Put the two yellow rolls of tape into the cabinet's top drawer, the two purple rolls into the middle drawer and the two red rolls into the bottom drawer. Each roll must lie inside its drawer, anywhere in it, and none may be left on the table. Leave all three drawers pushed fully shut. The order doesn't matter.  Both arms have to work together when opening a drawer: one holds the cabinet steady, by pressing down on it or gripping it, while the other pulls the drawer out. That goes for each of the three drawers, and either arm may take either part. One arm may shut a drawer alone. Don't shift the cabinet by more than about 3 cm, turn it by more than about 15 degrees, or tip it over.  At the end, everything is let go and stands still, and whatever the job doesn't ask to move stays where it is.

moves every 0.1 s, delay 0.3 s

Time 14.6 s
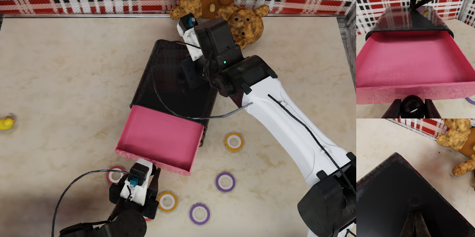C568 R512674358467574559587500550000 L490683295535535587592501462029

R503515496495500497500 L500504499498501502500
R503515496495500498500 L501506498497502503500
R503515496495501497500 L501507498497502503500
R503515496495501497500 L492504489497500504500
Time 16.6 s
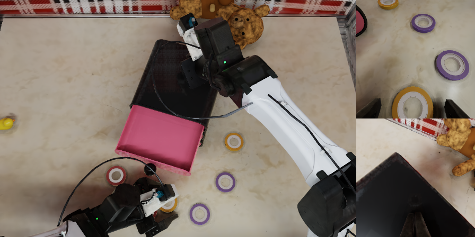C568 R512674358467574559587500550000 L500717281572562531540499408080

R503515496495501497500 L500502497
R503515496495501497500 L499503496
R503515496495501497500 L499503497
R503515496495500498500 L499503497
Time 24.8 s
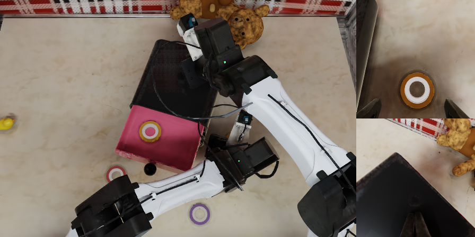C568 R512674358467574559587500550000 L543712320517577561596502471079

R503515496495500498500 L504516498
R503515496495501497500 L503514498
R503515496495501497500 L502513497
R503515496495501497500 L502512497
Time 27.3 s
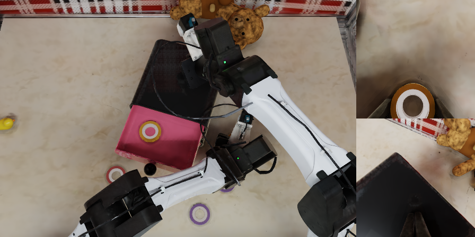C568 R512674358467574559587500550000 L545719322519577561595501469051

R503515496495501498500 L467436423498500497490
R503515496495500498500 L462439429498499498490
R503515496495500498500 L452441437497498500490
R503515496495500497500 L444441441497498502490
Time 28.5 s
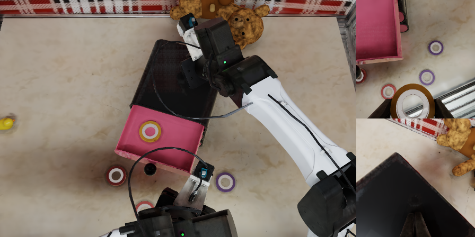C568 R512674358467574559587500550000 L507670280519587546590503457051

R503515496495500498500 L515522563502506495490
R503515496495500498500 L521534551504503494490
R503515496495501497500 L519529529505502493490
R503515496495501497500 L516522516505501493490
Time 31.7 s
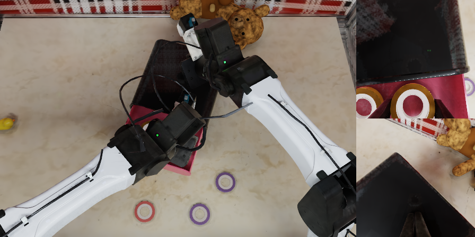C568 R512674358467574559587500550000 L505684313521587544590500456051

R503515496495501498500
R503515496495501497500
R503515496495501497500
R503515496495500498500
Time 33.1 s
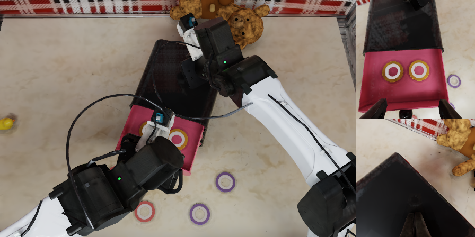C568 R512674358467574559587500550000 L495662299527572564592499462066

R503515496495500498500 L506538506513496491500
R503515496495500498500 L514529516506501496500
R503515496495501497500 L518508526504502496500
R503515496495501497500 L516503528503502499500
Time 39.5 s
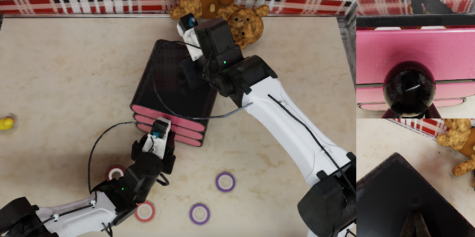C568 R512674358467574559587500550000 L498698322535538586593501462029

R503515496495500498500 L491499487500497500490
R503515496495501497500 L480501469500495501490
R503515496495501497500 L471502454500493501490
R503515496496501497500 L468503447501492502490
R503515496495500498500 L468503448501491503490
R502515496495500498500 L469503455501490503490
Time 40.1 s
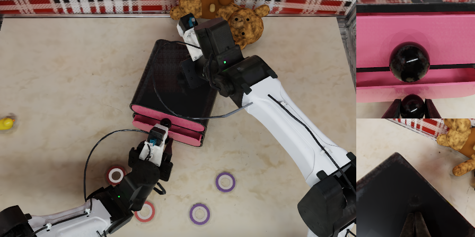C568 R512674358467574559587500550000 L496698316535539585592501462029

R502515496495500498500 L468504459501489504490
R503515497496501497500 L480501469501494502490
R503515497496501497500 L492498476501499500490
R503515497496501498500 L496498488
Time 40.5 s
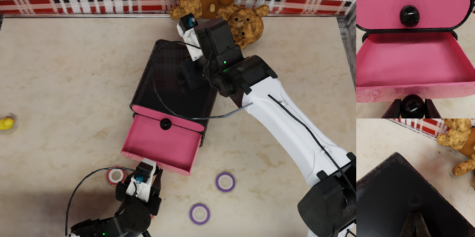C568 R512674358467574558587500550000 L490698297535539585592501462029

R502515497495500498500 L498498495
R502515497495500498500 L499498499
R502515497495500498500 L499497500
R503515497496501497500 L499497500
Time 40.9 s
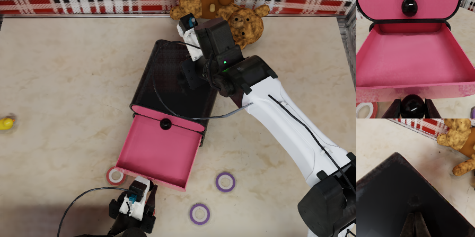C568 R512674358467574558587500550000 L487698289535539585592501462029

R503515497496501497500 L499498500
R503515497496501497500 L500498501
R502515497495500498500 L500498501
R502515497495500498500 L500497501
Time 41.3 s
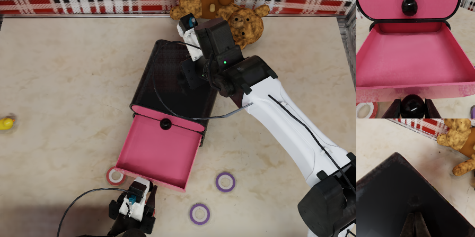C568 R512674358467574559587500550000 L487698288535539585592501462029

R502515497495500498500 L500498501
R503515497496501497500 L500498501
R503515497496501497500 L500498502
R503515497496501498500 L500498502
R502515497495500498500 L500498502501499500517
R502515497495500498500 L500498502501499500517
R502515497495500498500 L500498501500499499513
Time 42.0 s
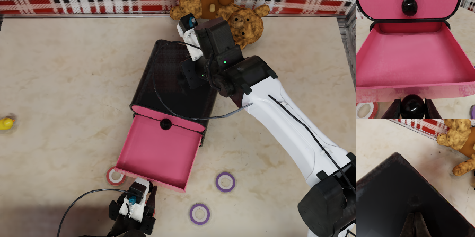C568 R512674358467574559587500550000 L487698288535539585592501462029

R503515497496501497500 L502501499
R503515497496501497500 L503502498
R503515497495501497500 L503503498
R502515497495500498500 L491500493499499502500
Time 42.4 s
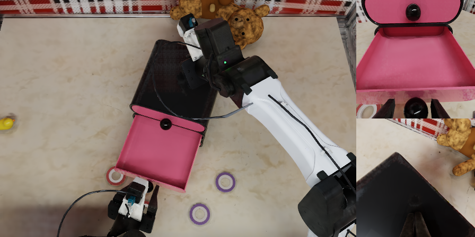C568 R512674358466574559587500550000 L486697289533536587593502464045

R502515497495500498500 L479498487500495505500
R502515497495500498500 L483500472495493504505
R503515497496501497500 L489506462490491503505
R503515497495501497500 L522532450469493511525
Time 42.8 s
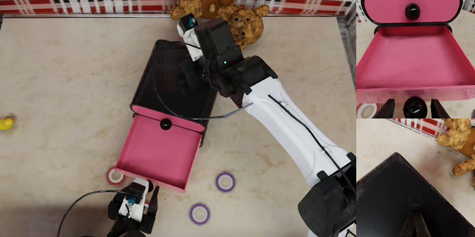C568 R512674358466574559587500550000 L486696288533537587593502464045

R503515497495501497500 L544556444451494519523
R502515497495500498500 L559561462447497521520
R502515497495500498500 L558557477449500519509
R502515497495500498500 L539538497465498513500
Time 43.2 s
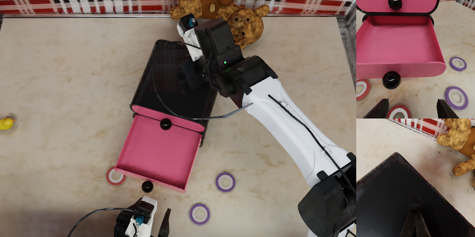C568 R512674358466574559587500550000 L495696274533550580593498463066

R503515497496501497500 L528528504477498511500
R503515497496501497500 L512525504488499508500
R503515497495501497500 L505523507495500506500
R502515497495500498500 L494522506498500506500
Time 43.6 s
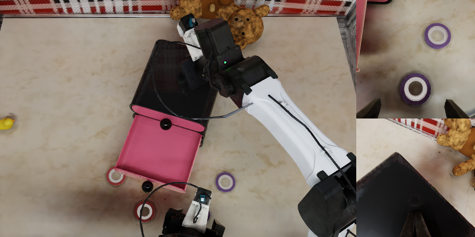C568 R512674358466574559587500550000 L518710271522582552594495468080

R502515497495500498500 L490521505499500506500
R502515497495500498500 L490515503499500505500
R503515497495501497500 L489512501499500505500
R503515497496501497500 L488511501499500505500
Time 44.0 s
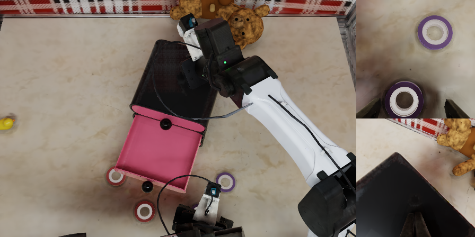C568 R512674358466574559587500550000 L522716273518586548595497469080

R503515497496501497500 L487511501499500505500
R502515497495500498500 L487511500499500505500
R502515497495500498500 L487512500499500506500
R502515497495500498500 L489509500499500505500
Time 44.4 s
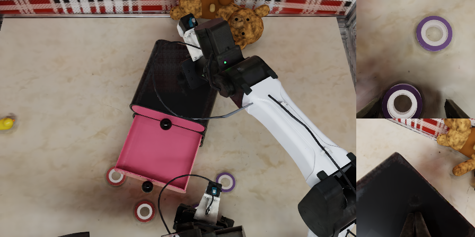C568 R512674358466574559587500550000 L523716273519586548595497469080

R503515497496501497500 L492506500499500504500
R503515497496501497500 L493504500
R503515497495501497500 L496502499
R502515497495500498500 L498501499
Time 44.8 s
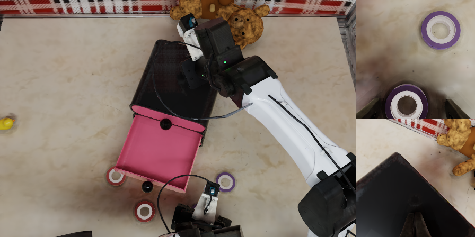C568 R512674358466574559587500550000 L521718273516586548595499469080

R502515497495500498500
R502515497495500498500
R503515497495501497500
R503515497496501497500
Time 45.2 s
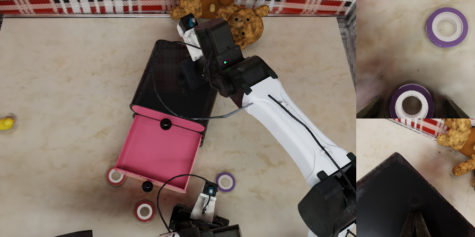C568 R512674358466574559587500550000 L519719273514587547595501469080

R503515497496501497500
R502515497495500498500 L501499500500500499461
R502515497495500498500 L501499500500500499461
R502515497495500498500 L501499500500500499479
R503515497496501497500 L501499500501500499490
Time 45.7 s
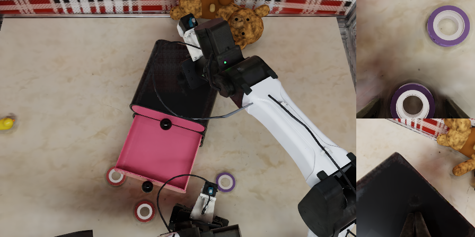C568 R512674358466574559587500550000 L519719273514587547595502469071

R503515497496501497500 L501499500501500499490
R503515497495501497500 L501499500501500499490
R502515497495500498500 L495487497500499501490
R502515497495500498500 L489475494500498503490
R502515497495500498500 L467449485500497505490
R503515497495501497500 L450424477501496504490
R503515497496501497500 L442412482501498501490
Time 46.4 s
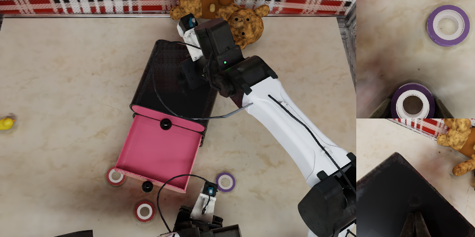C568 R512674358466574559587500550000 L518719273513587547595502469051

R503515497496501497500 L437417493501499501490
R503515497495500498500 L441433519501501502490
R502515497495500498500 L447444539500504502490
R502515497495500498500 L461460564501506500490
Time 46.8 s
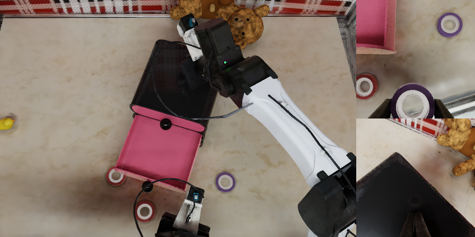C568 R512674358466574559587500550000 L505695267515587546595501468051

R503515497495501497500 L475472577502509498490
R503515497495501497500 L489494582503507496490
R503515497495501497500 L501506582505505493490
R503515497495501498500 L511520561505503494490
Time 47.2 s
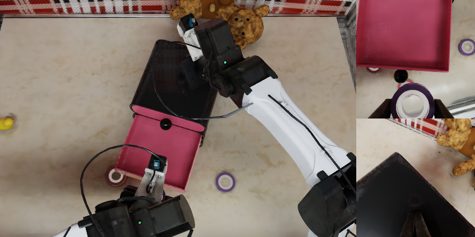C568 R512674358466574559587500550000 L489682283512588547596502473051

R502515497495500498500 L513528541505501495490
R502515497495500498500 L513526522504502496490
R503515497496501497500 L511521514504502496490
R503515497496501497500 L508515510503501496490
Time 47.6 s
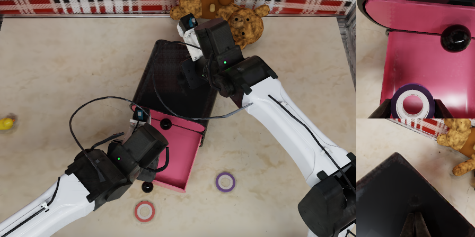C568 R512674358466574559587500550000 L483688306510588547597501477051

R503515497495501497500 L503514507501500498490
R502515497495500498500 L503508506
R502515497495500498500 L504503505
R502515497495500498500 L504498504502500497490
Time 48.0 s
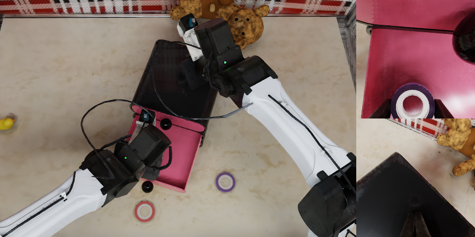C568 R512674358466574559587500550000 L485697308510588547597502475051

R503515497496501497500 L504497504502500497490
R503515497496501497500 L503497504502500498490
R503515497495501497500 L503497504502500498490
R502515497495500498500 L503497503
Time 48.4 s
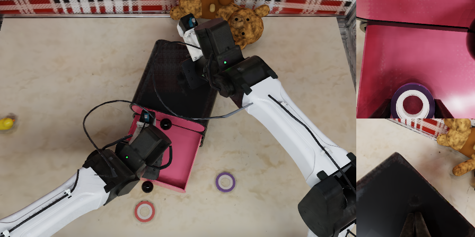C568 R512674358466574559587500550000 L484699309510588546597502476051

R502515497495500498500 L502498502
R502515497495500498500 L501498501
R503515497495501497500
R503515497495501497500
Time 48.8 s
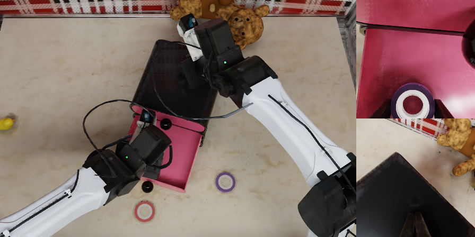C568 R512674358466574559587500550000 L485699309511587548597501476051

R503515497495501497500
R503515497495501498500
R502515497495500498500 L500499500500500500514
R502515497495500498500 L500499500500500500509
R503515497496501497500 L500499500500500500506
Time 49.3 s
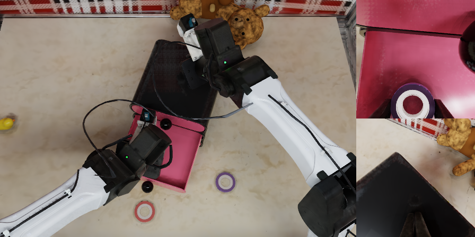C568 R512674358466574559587500550000 L485699310511587548597501476051

R503515497496501497500
R503515497495501497500
R502515497495500498500
R502515497495500498500
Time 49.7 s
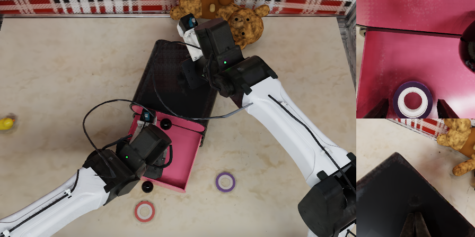C568 R512674358467574559587500550000 L485699310511587548597501476060

R502515497495500498500 L494487493498500501500
R503515497496501497500 L488476485497500503500
R503515497495501497500 L489454476498497503500
R503515497495501497500 L492437469499495503500
R502515497495500498500 L511450458502492500500
R502515497495500498500 L524472448504490499500
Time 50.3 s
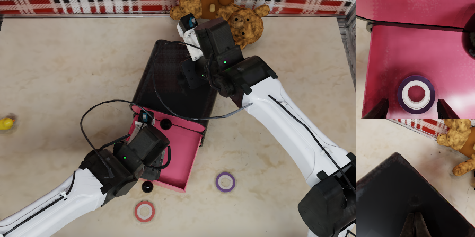C568 R512674358467574559587500550000 L483696308510588546597502476060

R502515497495500498500 L533502435502490500500
R503515497496501497500 L538514431501490499500
R503515497495501497500 L547521438500491499500
R503515497495501497500 L554524445500493498500
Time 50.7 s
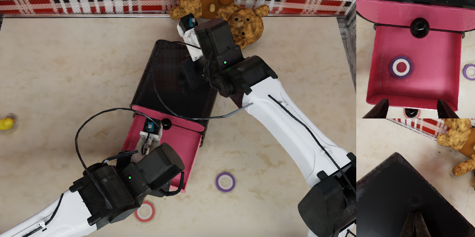C568 R512674358467574559587500550000 L492680294514586549597499475060

R502515497495500498500 L560525471501497499505
R502515497495500498500 L563525492502501499505
R502515497495500498500 L566527527503503498513
R503515497495501497500 L567530550503505497510
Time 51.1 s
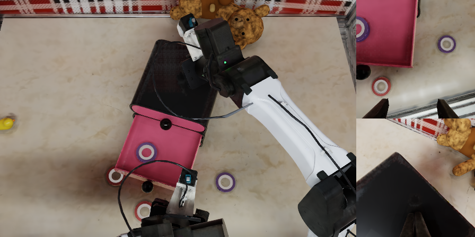C568 R512674358467574559587500550000 L509688271514587547596499473061

R503515497495501497500 L556535562503506498510
R503515497496501497500 L547539560503506498506
R502515497495501498500 L531539541502506500500
R502515497495500498500 L522538526501504500500
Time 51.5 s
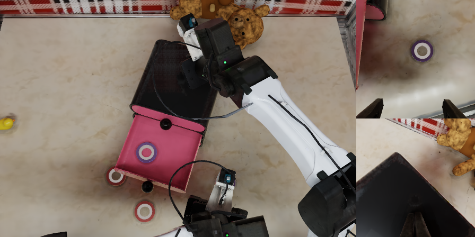C568 R512674358466574559587500550000 L529698278515587547596499472075

R502515497495500498500 L514531514501503500500
R502515497495501498500 L511527509
R503515497496501497500 L505524504500501501500
R503515497496501497500 L498526502499500503500
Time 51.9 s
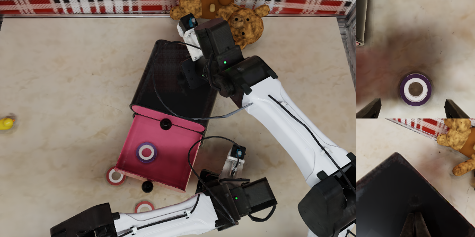C568 R512674358467574559587500550000 L536712293516587547595499469080

R503515497495501497500 L494523500499500504500
R502515497495500498500 L494520499499500504500
R502515497495500498500 L496515499499500504500
R502515497495500498500 L497513499499500503500
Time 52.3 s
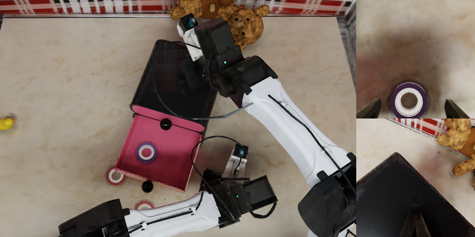C568 R512674358467574559587500550000 L538715294517586548595498469080

R503515497496501497500 L497513499499500503500
R503515497496501497500 L497512499499500503500
R503515497495501497500 L497511499500500503500
R502515497495500498500 L498507500
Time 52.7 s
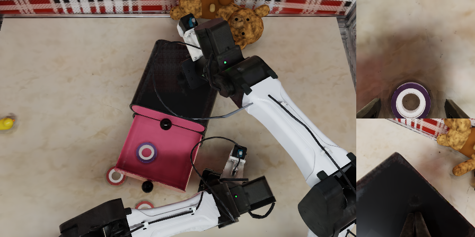C568 R512674358467574559587500550000 L538716294517586548595499469080

R502515497495500498500 L499503500
R502515497495500498500
R503515497496501497500
R503515497496501497500
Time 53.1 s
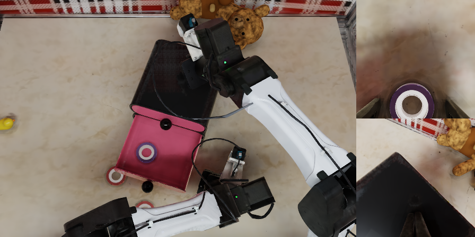C568 R512674358467574559587500550000 L537719294515587547595501469080

R503515497495501497500
R502515497495500498500 L499500500500500500461
R502515497495500498500 L499500500500500500461
R502515497495500498500 L499500500500500500479
R503515497496501497500 L499500500500500500490
R503515497496501497500 L499500500500500500490
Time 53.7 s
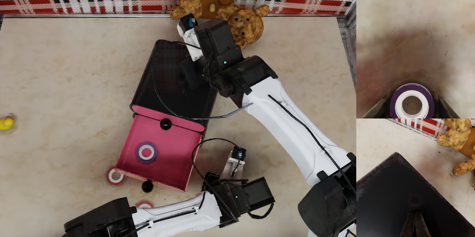C568 R512674358467574559587500550000 L537719294515587547595501469051

R503515497495501497500 L499499500500500501490
R502515497495500498500 L494488497500499502490
R502515497495500498500 L490477493499499503490
R502515497495500498500 L478453478499500504490
R503515497495501497500 L468428466499500504490
R503515497496501497500 L463410462500502500490
R503515497495501497500 L458408463500503499490
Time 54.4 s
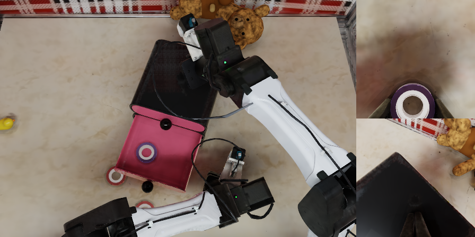C568 R512674358467574559587500550000 L534718293511588546595505469051

R502515497495500498500 L450424480500504500490
R502515497495500498500 L446439494499505501490
R502515497495500498500 L448460519500507500490
R503515497496501497500 L453473540500509497490
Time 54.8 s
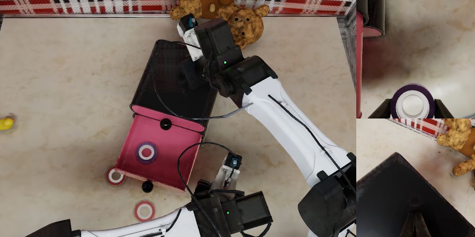C568 R512674358467574559587500550000 L527693283516587546593502464051

R503515497495501497500 L461497553501507495490
R503515497495501497500 L473514556502506493490
R502515497495500498500 L489525537502505494490
R502515497495500498500 L501526523502503494490
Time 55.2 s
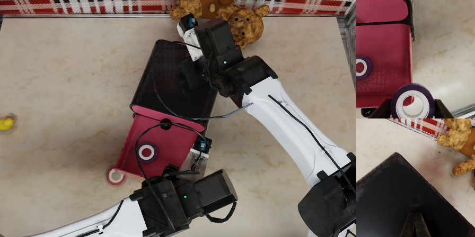C568 R512674358467574559587500550000 L509682291516587547593502463051

R502515497495500498500 L512517512503503493490
R503515497495501497500 L516514509502502493490
R503515497496501497500 L513512506501501495490
R503515497496501497500 L508512503499501497490
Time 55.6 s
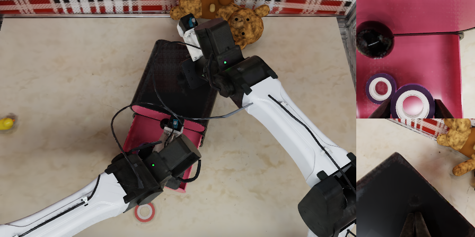C568 R512674358467574559587500550000 L499693303514588546593504464051

R502515497495500498500 L506506502499501497490
R502515497495500498500 L506501502500501496490
R502515497495500498500 L507497502500501496490
R503515497495501497500 L507496502500501496490
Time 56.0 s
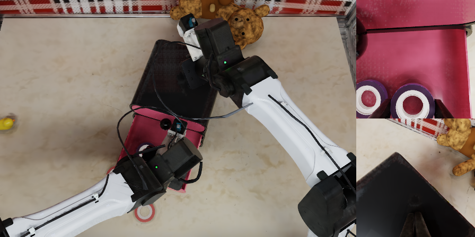C568 R512674358467574559587500550000 L500699304515588546593504463051

R503515497496501497500 L507495501500500496490
R503515497495501497500 L506495501500500496490
R502515497495500498500 L506495501500500496490
R502515497495500498500 L505496501500500497490
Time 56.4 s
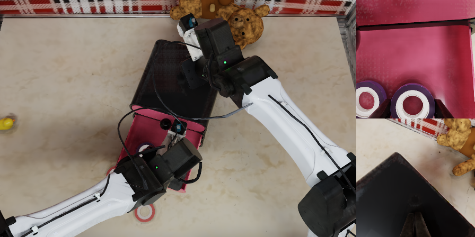C568 R512674358467574559587500550000 L500700304515588546593504462051

R502515497495500498500 L503496501
R503515497496501497500 L502496502
R503515497495501497500 L501496502
R503515497495501497500 L501496502
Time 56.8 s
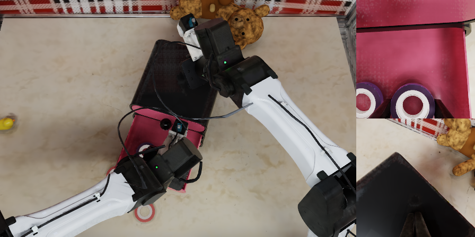C568 R512674358467574559587500550000 L501700304517587545592502462051

R502515497495500498500 L501496501
R502515497495500498500 L502496501
R502515497495500498500 L501496501
R503515497496501497500 L501497501
R503515497496501497500
R503515497495501497500
R502515497495500498500
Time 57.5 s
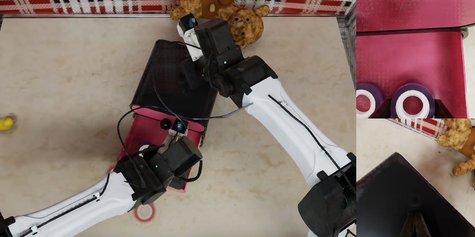C568 R512674358467574559587500550000 L502699304518587546592501462051

R502515497495500498500 L500499500500500500514
R502515497495500498500 L500499500500500500509
R503515497495501497500 L500499500500500500506
R503515497496501497500
R503515497496501497500
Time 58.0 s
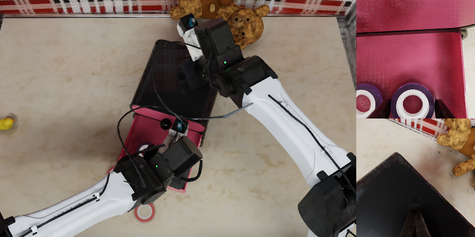C568 R512674358467574559587500550000 L502699304518587546592501462058

R502515497495500498500
R502515497495500498500
R502515497495500498500 L493492494498500503500
R503515497496501497500 L488484489496499505500
R503515497495501497500 L479458481508495501500
R503515497495501497500 L472437474520491496500
